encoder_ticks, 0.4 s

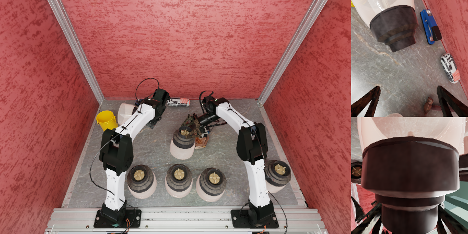R joints 20 132 116 -73 -65 99, 368 -1 162, -31 86 -41, -95 -27 15, 76. L joints -23 117 104 -52 -22 -79, 478 174 145, 50 19 -84, 79 -50 36, 94. Camera -116 59 882, 62 -1 -78, 0 -100 1
2272,3552,3371,1218,1305,3178,76,1790,3374,3237,1454,1798,1149,94

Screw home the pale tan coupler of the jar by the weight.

2196,3450,3298,1259,1249,3164,58,1812,3408,3282,1417,1777,1059,95
